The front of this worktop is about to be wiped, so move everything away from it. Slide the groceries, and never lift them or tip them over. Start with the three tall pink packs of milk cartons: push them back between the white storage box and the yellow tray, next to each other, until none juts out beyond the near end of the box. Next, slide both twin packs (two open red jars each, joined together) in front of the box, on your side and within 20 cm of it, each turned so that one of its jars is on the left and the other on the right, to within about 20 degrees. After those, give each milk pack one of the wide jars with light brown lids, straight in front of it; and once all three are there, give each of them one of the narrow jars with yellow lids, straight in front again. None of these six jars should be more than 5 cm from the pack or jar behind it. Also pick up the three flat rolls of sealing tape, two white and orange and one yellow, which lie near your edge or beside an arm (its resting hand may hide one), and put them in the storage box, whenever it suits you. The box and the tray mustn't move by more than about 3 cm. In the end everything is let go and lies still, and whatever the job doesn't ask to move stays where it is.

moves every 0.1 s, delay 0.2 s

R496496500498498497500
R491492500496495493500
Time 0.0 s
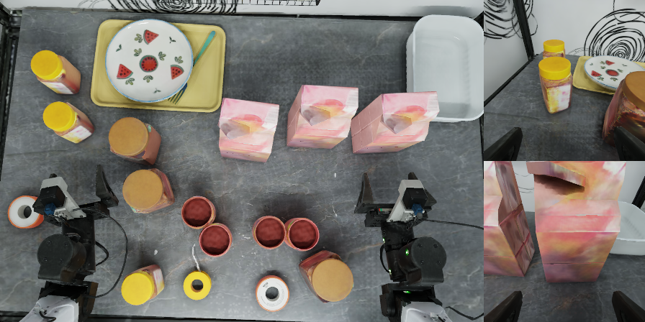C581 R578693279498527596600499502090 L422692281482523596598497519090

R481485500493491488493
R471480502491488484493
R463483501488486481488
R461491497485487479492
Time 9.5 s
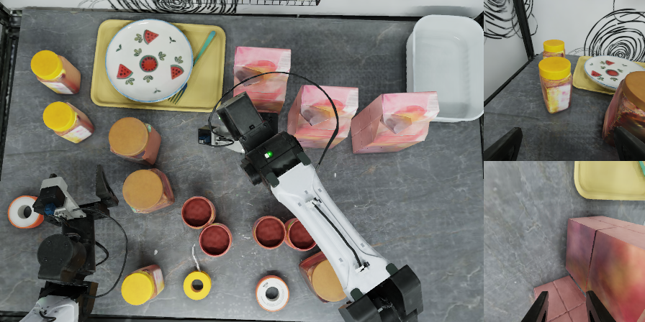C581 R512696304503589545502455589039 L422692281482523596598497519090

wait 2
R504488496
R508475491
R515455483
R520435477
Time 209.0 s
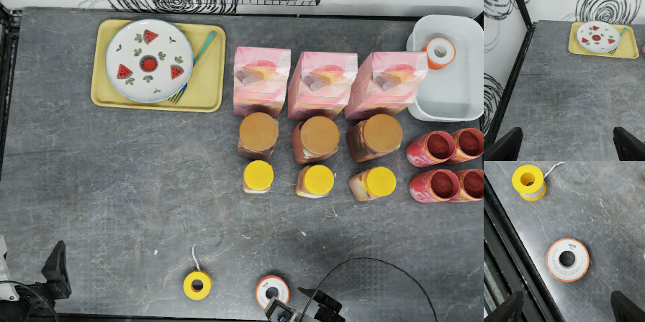C581 R526696213455585527554502584088 L420658247494562578600500508090

R496504504
R497502503
R499500502
R501498501
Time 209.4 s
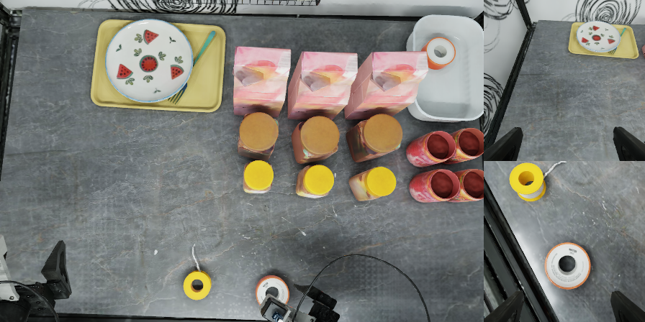C581 R525699214456586527553501585088 L420658247494562578600500508090

R501497501
R502497501
R502498501
R502499500
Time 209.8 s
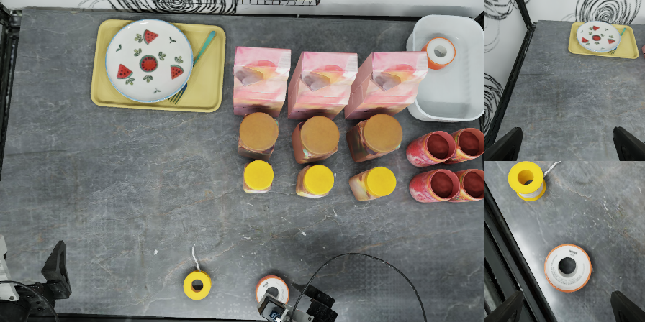C581 R524699214456586527552501585088 L420658247494562578600500508090

R503500500
R503501500
R502501500
R502502499
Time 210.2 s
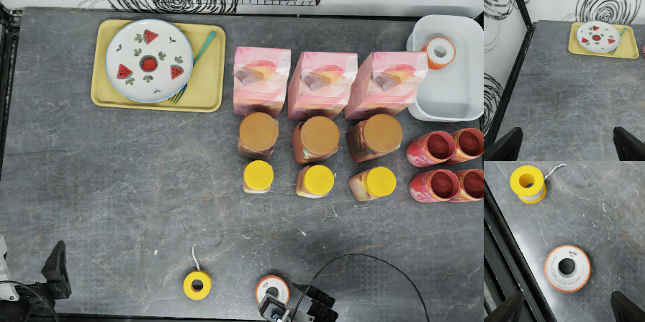C581 R524698214455585527552500585088 L420658247494562578600500508090

R502501499
R501501499
hold
hold
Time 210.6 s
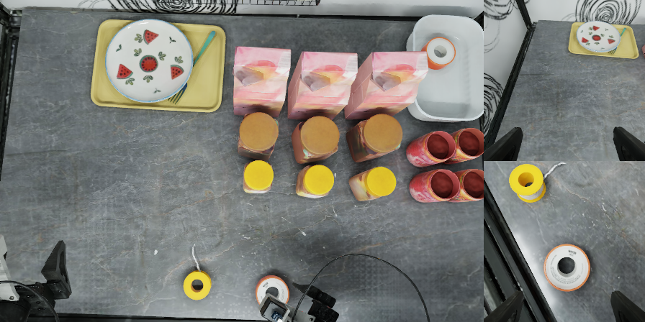C581 R524698214455585527552500585088 L420658247494562578600500508090

hold
R494512504
R488524508
R483534510
R480537511
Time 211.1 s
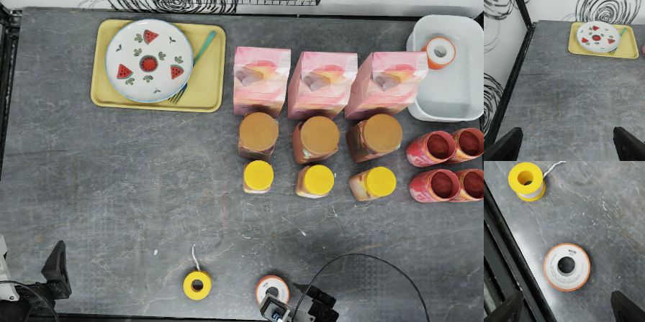C581 R524700214456586527552500585088 L420658247494562578600500508090

R479526511503499506500
R479514512504499509500
R481502511504499509500
R484496508504499508500
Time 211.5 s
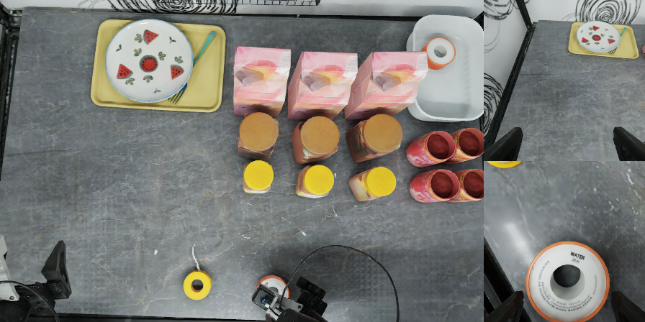C581 R524715215462589524553500585088 L420658247494562578600500508090

R488494505503499506495
R491495503502499504495
R494497502501499503492
R495498502501499502492
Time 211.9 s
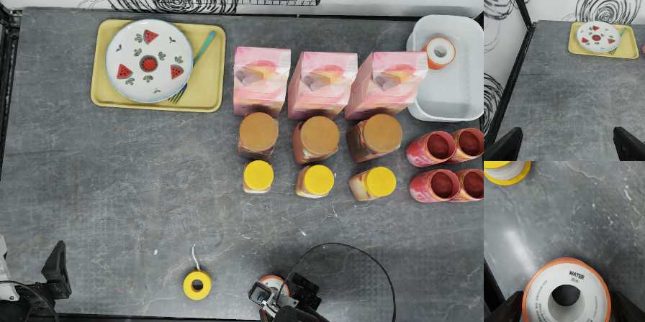C581 R521716217458587526553500585085 L420658247494562578600500508090

R496498501500499502492
R498499500500500501492
R499500500500500500492
R500500500500500500492
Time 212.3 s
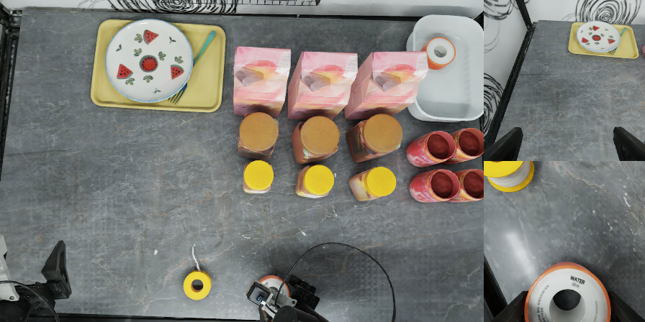C581 R519715218456586527552500585074 L420658247494562578600500508090

R500500500500500500492
R500500500500500500495
R500500500500500500495
R504488498500500500506
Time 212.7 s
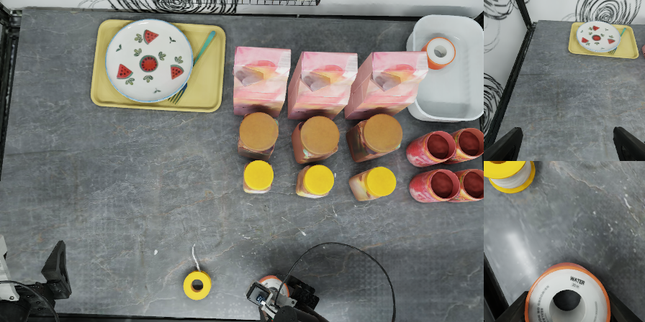C581 R519715218456585527552500585071 L420658247494562578600500508090

R509475496
R512462493
R512453493
R510467494
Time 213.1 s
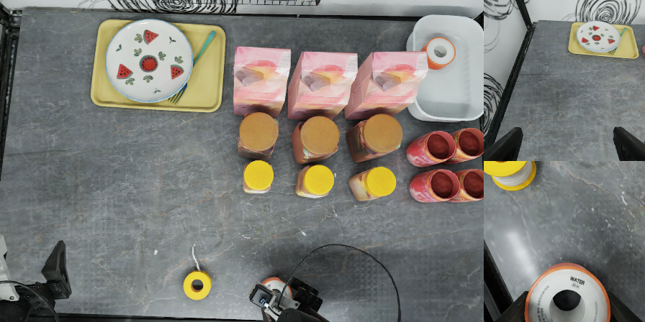C581 R521712217455585527552500585071 L420658247494562578600500508090

R510486495498500496500
R510500495497500495500
R506500497498500496500
R502496498
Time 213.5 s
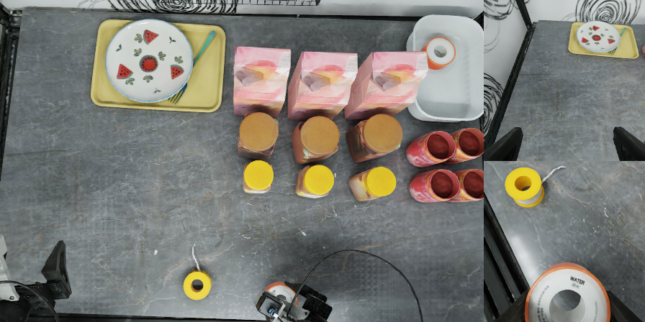C581 R523702216454584528552500585071 L420658247494562578600500508090

R500495500
R498494501
R497493501
R497495501
